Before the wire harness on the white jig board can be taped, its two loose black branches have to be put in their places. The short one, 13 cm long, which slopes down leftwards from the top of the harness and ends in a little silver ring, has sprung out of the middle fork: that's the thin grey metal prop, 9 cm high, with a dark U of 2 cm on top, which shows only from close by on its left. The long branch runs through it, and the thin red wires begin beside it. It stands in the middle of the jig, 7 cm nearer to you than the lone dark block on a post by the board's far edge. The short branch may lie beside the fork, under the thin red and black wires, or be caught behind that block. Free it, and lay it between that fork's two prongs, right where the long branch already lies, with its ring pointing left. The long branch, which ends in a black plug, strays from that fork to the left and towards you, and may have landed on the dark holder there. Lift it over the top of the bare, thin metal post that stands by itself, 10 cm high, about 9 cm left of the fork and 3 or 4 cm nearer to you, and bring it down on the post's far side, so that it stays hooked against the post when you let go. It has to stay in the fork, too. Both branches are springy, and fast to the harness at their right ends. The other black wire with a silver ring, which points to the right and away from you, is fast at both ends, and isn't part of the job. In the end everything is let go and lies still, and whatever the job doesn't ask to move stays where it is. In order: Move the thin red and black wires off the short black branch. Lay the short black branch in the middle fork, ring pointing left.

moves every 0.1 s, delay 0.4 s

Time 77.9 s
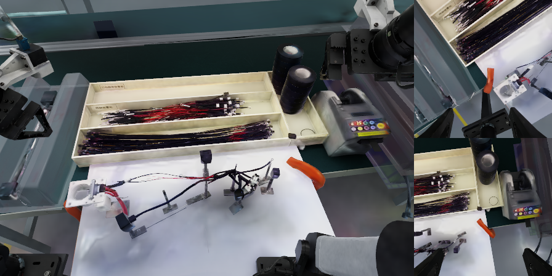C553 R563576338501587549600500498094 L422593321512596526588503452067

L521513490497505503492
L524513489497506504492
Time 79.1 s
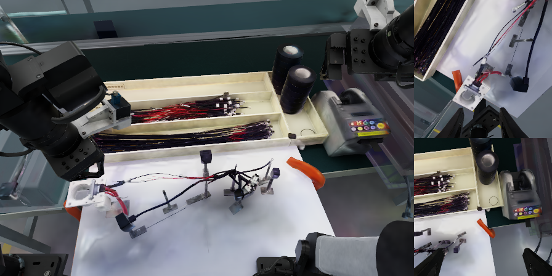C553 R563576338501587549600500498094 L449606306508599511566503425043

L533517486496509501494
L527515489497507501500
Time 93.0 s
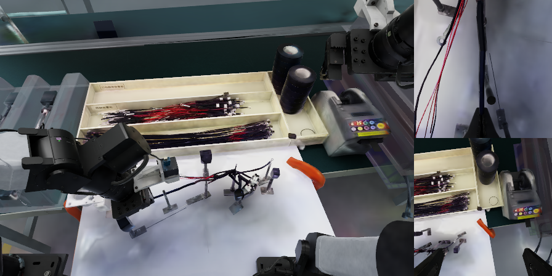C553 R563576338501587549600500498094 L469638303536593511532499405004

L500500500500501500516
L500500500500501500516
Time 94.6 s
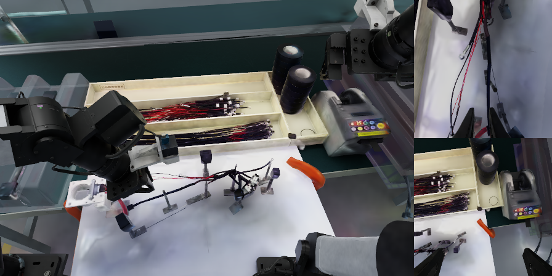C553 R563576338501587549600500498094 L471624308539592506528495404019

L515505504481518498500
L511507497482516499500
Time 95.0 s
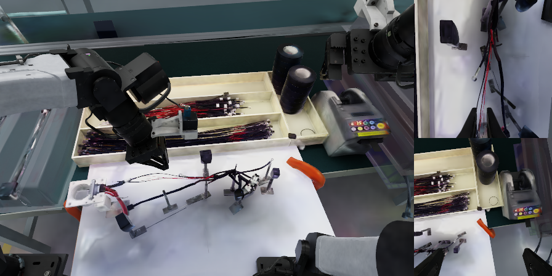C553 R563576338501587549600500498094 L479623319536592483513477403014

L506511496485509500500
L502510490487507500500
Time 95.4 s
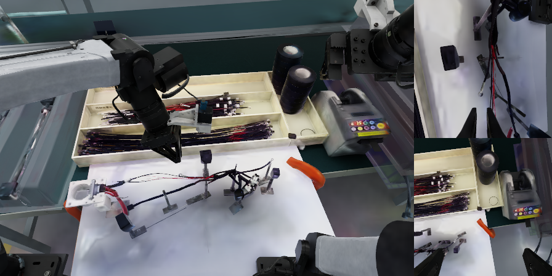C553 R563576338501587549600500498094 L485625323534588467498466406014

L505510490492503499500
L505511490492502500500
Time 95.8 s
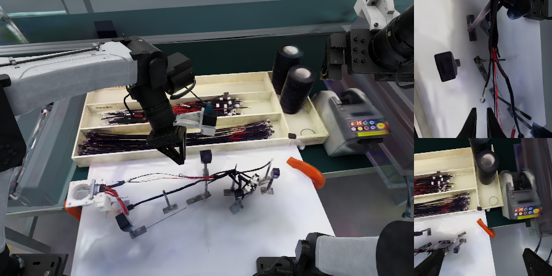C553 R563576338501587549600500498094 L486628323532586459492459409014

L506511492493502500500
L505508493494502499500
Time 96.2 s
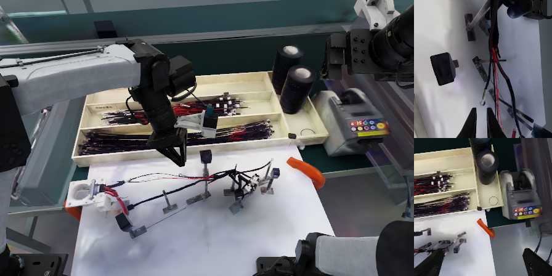C553 R563576338501587549600500498094 L486630322531585457492457410014

L505504494494501499500
L504505494494501499500
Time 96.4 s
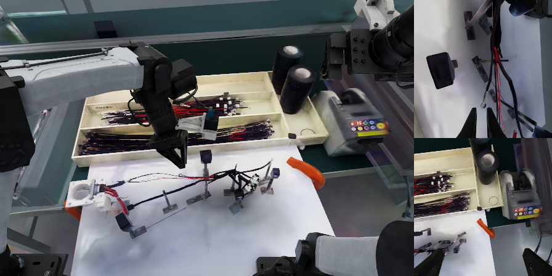C553 R563576338501587549600500498094 L486631322531584456492456410014

L502504494495501499500
L501502495497501500500
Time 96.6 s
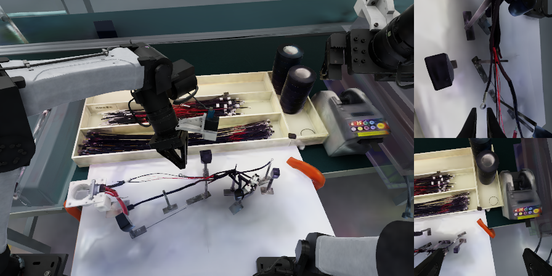C553 R563576338501587549600500498094 L486631322531584456491456410014

L500499496
L500499498
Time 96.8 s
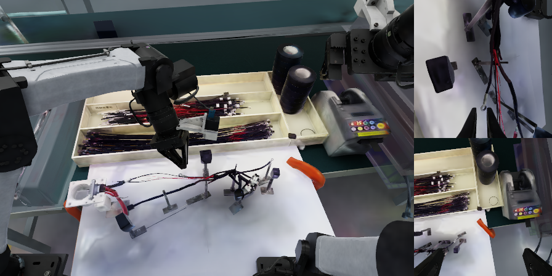C553 R563576338501587549600500498094 L487631322531584455491455411014

hold
hold
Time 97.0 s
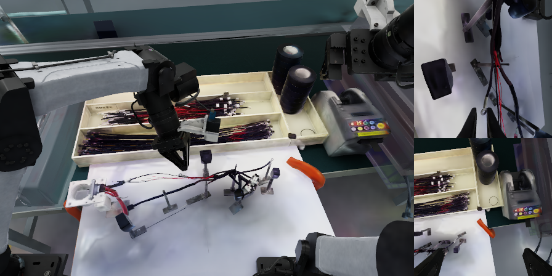C553 R563576338501587549600500498094 L488633321531582452490453412014

hold
hold
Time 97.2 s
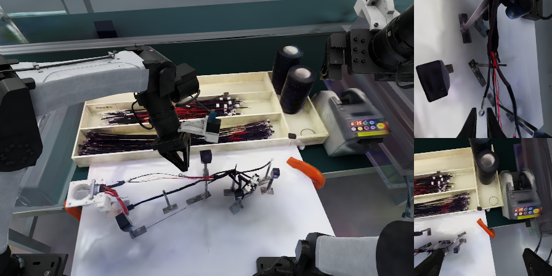C553 R563576338501587549600500498094 L488632320531582452490453413014

L501504498
L502507495500501500500
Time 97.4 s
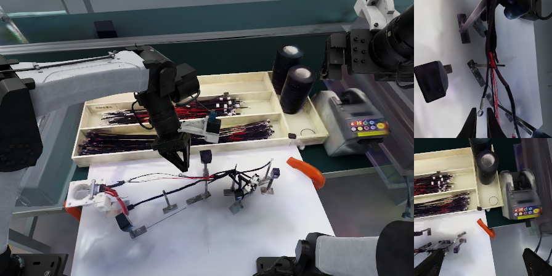C553 R563576338501587549600500498094 L488632320531582452489452413014

L504510493
L504513492
L505513493
L504510496
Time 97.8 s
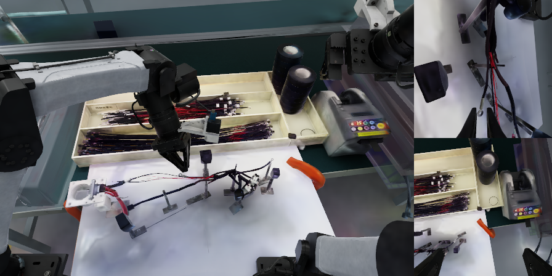C553 R563576338501587549600500498094 L488632320531582452489452413014

L504509498
L504509497
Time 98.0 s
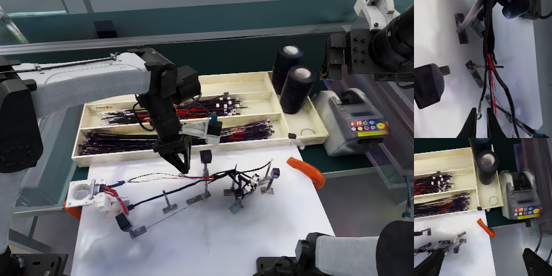C553 R563576338501587549600500498094 L488633319530582451488452413014

L504510496
L504509496
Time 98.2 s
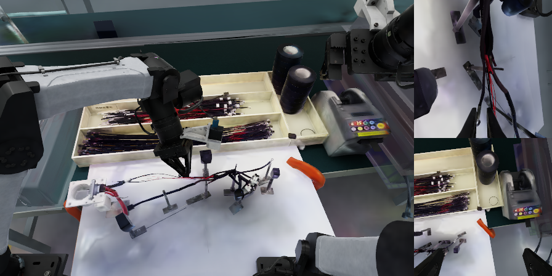C553 R563576338501587549600500498094 L489635317530582451487452413014

L504506497
L503505499
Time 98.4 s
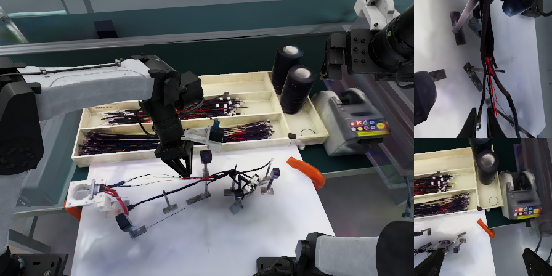C553 R563576338501587549600500498094 L489636317530582451487452413014

L502503499
L501503499
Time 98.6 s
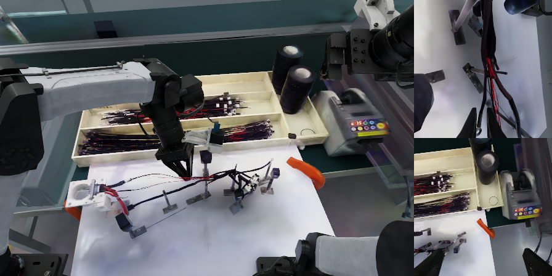C553 R563576338501587549600500498094 L489637316530582451487452413014

L501503499
L501503499
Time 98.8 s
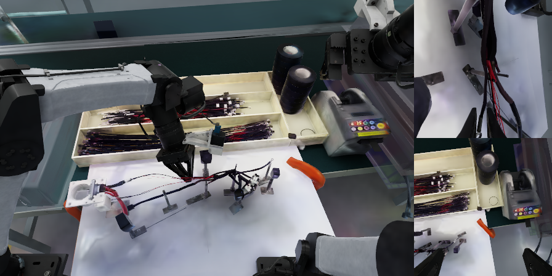C553 R563576338501587549600500498094 L490637316530582451487453413014

L501502499
hold
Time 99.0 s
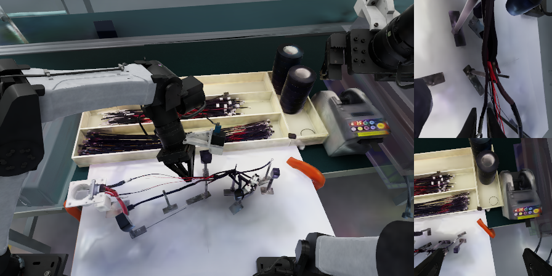C553 R563576338501587549600500498094 L490638316530582451487453413014

hold
hold
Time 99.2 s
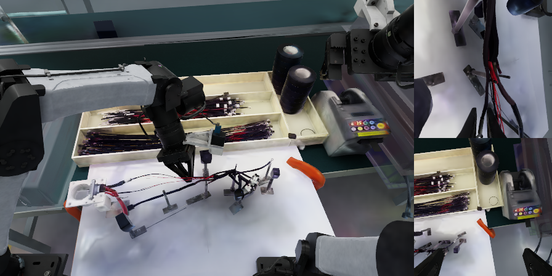C553 R563576338501587549600500498094 L490638316530582451488452413014

hold
hold
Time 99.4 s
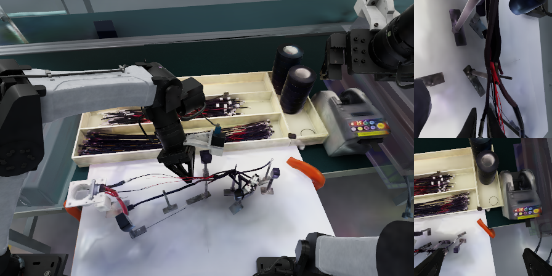C553 R563576338501587549600500498094 L490639316530582451488452413014

hold
hold
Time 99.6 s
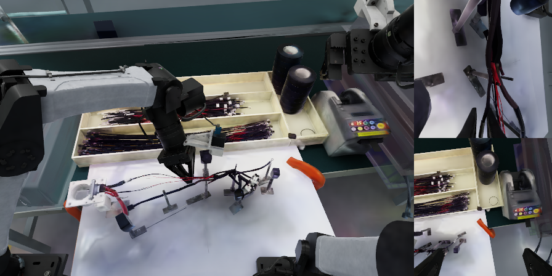C553 R563576338501587549600500498094 L490639316530582451489452413014

hold
hold
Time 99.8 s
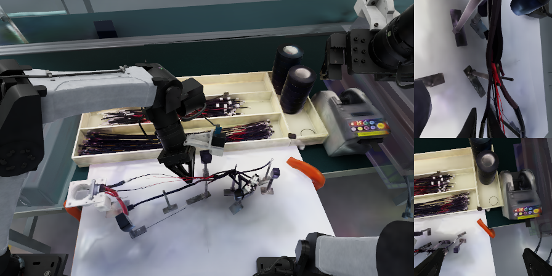C553 R563576338501587549600500498094 L490639316530582451489452413014

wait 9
L499499500500501500487
L499499500500501500487
hold
hold
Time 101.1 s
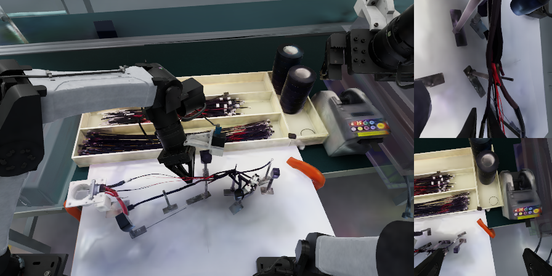C553 R563576338501587549600500498094 L490639316530582451489452413014

hold
hold
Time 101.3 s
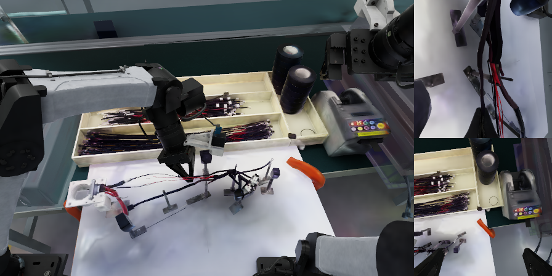C553 R563576338501587549600500498094 L490639316531582451489452413003

L500498504504504501499
L500497508507507501499
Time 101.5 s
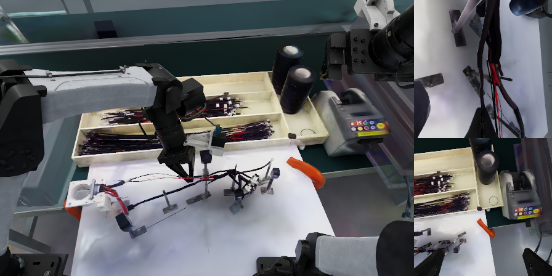C553 R563576338501587549600500498094 L490639316530582451489452413003

L499492512513510501499
L499491513517513501499
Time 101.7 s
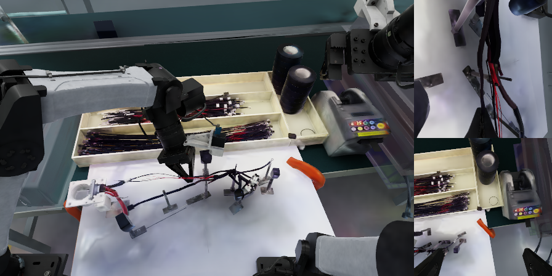C553 R563576338501587549600500498094 L490639316530581451488452413003

L498487509521514501499
L497480507524514500499
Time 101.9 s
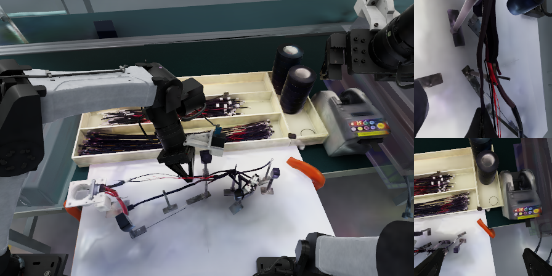C553 R563576338501587549600500498094 L490638316530582451487453413003

L497476502525506498499
L497476499525498496499
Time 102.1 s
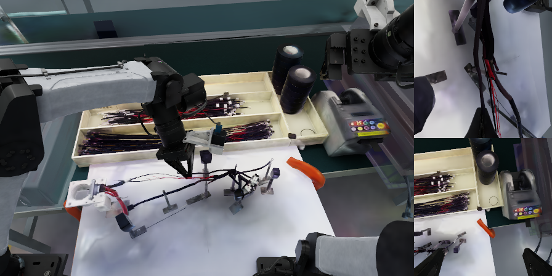C553 R563576338501587549600500498094 L489636317527585454484457411003

L500485497522490496499
L501494499518485497499
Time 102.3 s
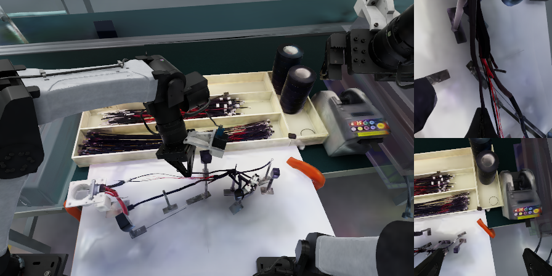C553 R563576338501587549600500498094 L489635318522589459478464409003

L500502501513483500499
L500504503509486501499
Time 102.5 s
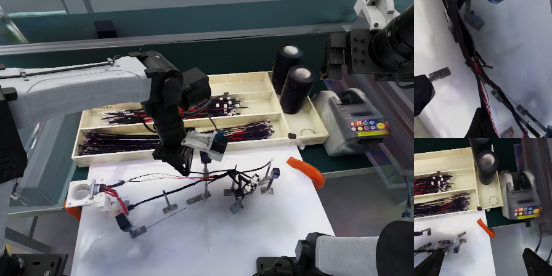C553 R563576338501587549600500498094 L488631316522592468473474407003

L500502503507486501499
L499501502506486500499
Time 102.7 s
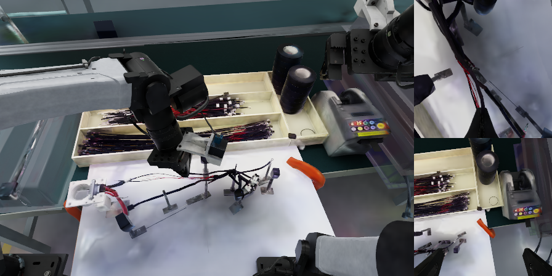C553 R563576338501587549600500498094 L489628313526594478473485405003

L500500498506486499499
L500499497506486498499
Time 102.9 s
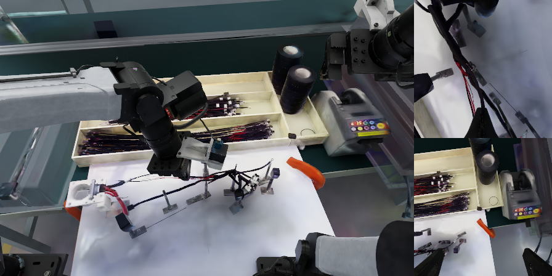C553 R563576338501587549600500498094 L489628312528595485479491403003

L499499499506487499499
L499499502504490500499
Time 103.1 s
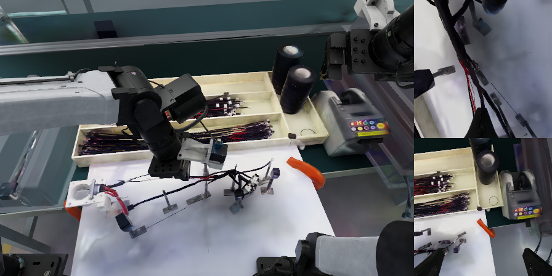C553 R563576338501587549600500498094 L489629312528595489485493401003

L498500504503492501499
L498500504503494501499
